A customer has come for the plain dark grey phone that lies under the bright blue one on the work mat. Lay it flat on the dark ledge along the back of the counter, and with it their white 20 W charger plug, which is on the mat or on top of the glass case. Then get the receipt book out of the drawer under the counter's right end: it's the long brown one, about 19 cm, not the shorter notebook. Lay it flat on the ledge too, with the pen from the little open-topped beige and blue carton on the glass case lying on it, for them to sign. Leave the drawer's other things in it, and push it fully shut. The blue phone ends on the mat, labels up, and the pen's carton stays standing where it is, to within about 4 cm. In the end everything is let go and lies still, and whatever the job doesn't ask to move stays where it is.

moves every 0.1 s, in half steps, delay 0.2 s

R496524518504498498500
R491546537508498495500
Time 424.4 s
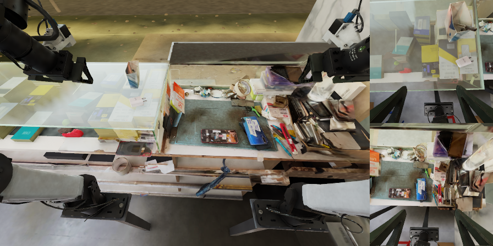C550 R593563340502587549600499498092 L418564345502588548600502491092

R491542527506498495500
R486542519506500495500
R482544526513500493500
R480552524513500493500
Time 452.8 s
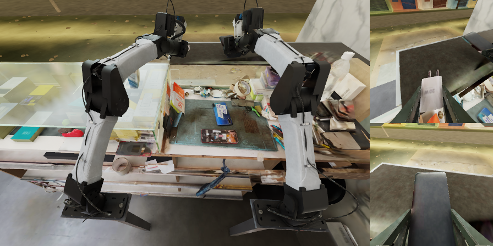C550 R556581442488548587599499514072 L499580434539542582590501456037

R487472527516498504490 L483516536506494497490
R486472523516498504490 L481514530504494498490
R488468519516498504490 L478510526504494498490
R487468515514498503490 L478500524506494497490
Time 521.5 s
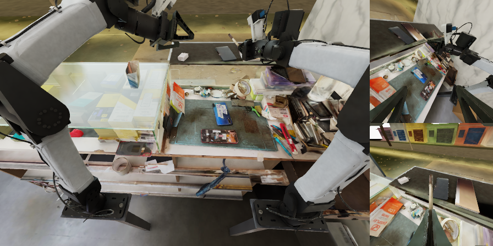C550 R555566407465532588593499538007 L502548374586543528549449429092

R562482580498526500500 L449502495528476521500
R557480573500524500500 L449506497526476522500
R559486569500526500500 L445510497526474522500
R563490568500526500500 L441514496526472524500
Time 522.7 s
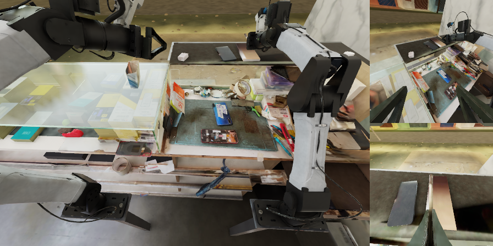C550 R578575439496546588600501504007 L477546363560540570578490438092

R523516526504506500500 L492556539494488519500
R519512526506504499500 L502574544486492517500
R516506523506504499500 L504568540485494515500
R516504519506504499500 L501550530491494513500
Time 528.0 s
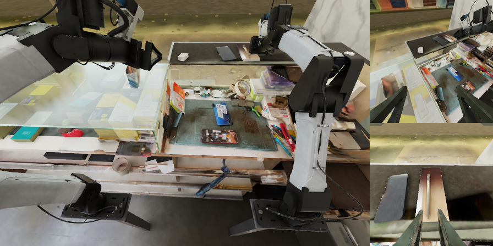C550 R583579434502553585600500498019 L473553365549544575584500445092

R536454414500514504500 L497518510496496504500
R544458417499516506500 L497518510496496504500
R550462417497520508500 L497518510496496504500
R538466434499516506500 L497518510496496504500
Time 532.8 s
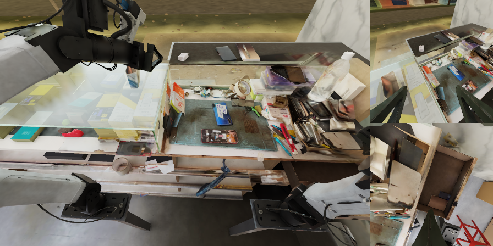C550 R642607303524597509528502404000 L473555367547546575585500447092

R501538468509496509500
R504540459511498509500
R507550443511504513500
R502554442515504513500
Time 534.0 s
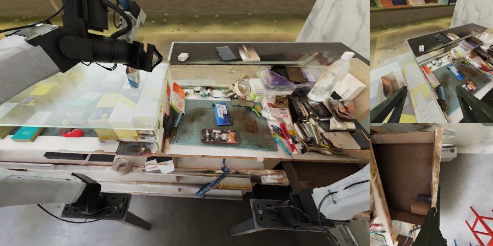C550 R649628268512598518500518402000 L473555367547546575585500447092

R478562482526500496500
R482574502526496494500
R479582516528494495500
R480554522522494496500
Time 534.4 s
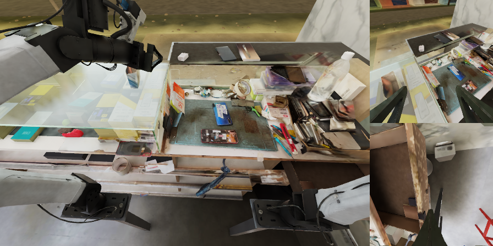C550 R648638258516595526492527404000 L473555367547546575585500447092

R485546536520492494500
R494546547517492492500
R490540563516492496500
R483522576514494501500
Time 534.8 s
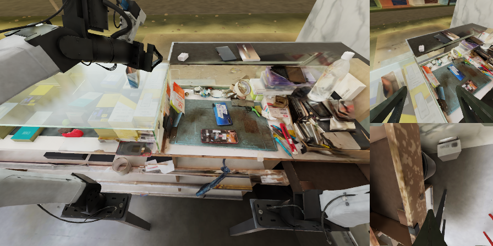C550 R647649258517593533492534406000 L473555367547546575585500447092

R490502587514496499500
R492496589512500499500
R493492597514502499500
R494488605516502496500
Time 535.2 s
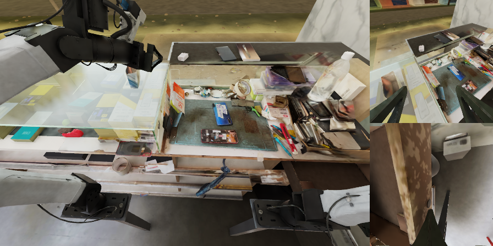C550 R647654267516592536495537407000 L473555367547546575585500447092

R495488597516502498500
R493490597516502498500
R495490599516504498500
R494490589516504498500
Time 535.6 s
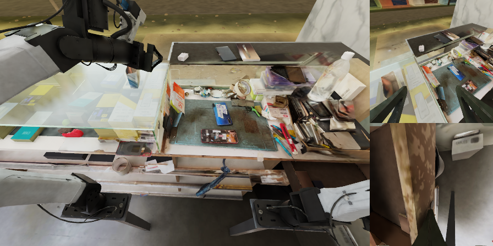C550 R647654280516591538496539408000 L473555367547546575585500447092

R494490589514504501500
R489492591514504503500
R486492590514502503500
R484492588516502504500
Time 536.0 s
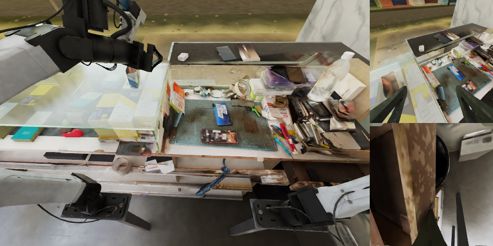C550 R649654292518590540496542409000 L473555367547546575585500447092

R483494578516502504500
R485494572515500505500
R483494556513498505500
R487492549510498503500
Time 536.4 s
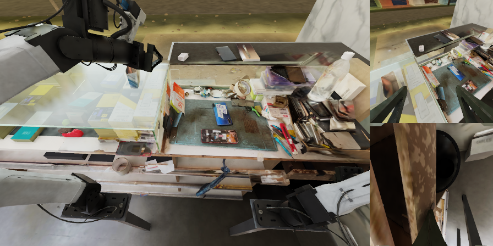C550 R650654303519588543495545411000 L473555367547546575585500447092

R490492547510498501500
R490490547508496499500
R492492539508496501500
R491492535508496499500
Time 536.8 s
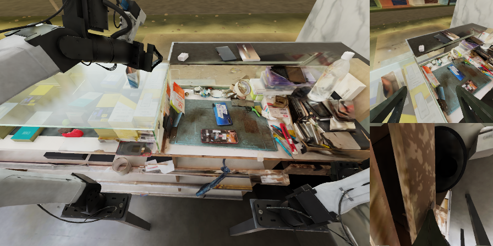C550 R649654308519588544493546412000 L473555367547546575585500447092

R493490535508494499500
R493492537506494499500
R494490539506494499500
R493490537506494497500
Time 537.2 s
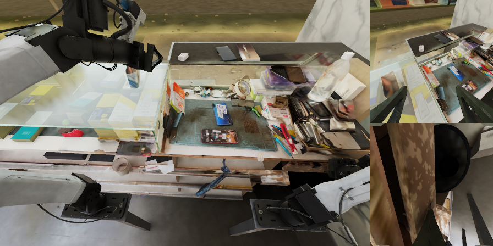C550 R649654311519588545492547412000 L473555367547546575585500447092

R493492529506496497500
R492492523506496499500
R492492521506494499500
R494492521506494497500
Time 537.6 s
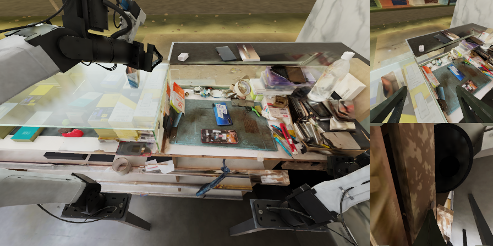C550 R649654313518588544492546412000 L473555367547546575585500447092

R494492521506494497500
R492492521506494499500
R492492521506494499500
R494492521506494497500
R494492521506494497500
R492492521506494499500
R492492521506494499500
R494492521506494497500
R494492521506494497500
R491484493506494499500
R490476463506494497500
R491476469506492497500
R491448451501492488540
R477430432493490487540
R480406420482494478540
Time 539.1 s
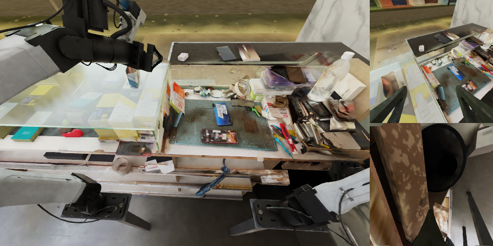C550 R649653307516589543488545412009 L473555367547546575585500447092

R483398423471492473540
R487432451478492476540
R502466474486492481523
R501490490493492489508
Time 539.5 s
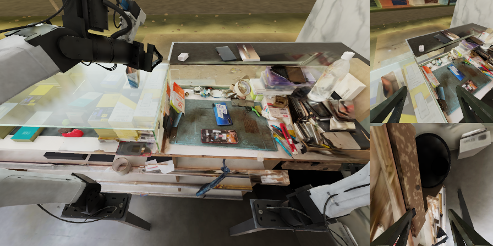C550 R645641296519591536489539408068 L473555367547546575585500447092

R498492496495494492500
R496492498497494494500
R496492500499494494500
R498490502499494494500
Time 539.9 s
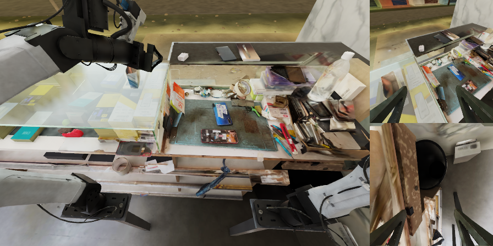C550 R645638293523592531492534406091 L473555367547546575585500447092

R498490502499494494500
R498490502499496494500
R500490504501496492500
R500490504501496492500
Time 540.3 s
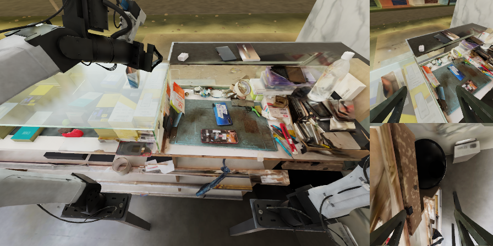C550 R645638292523592531492533406091 L473555367547546575585500447092

R498490504501496494500
R498490504501496494500
R498490504501496494500
R500490504501496492500
R500490504501496492500
R498492502499496494500
R498492502499496494500
R498492502501496494500
R498492504501496494500
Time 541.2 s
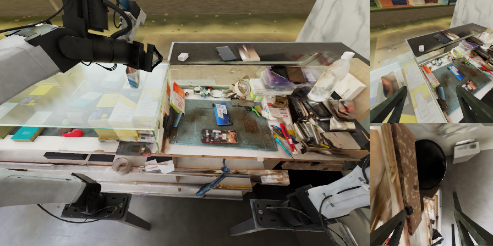C550 R645638292523592531492533406091 L473555367547546575585500447092

R498492504501496494500
R498492502499496494500
R498492502499496494500
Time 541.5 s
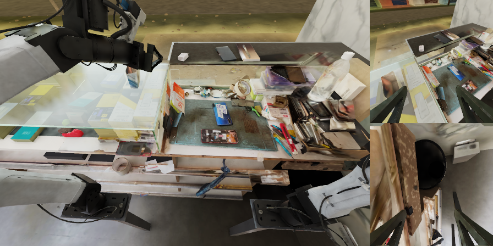C550 R645638292523592531492533406091 L473555367547546575585500447092

done
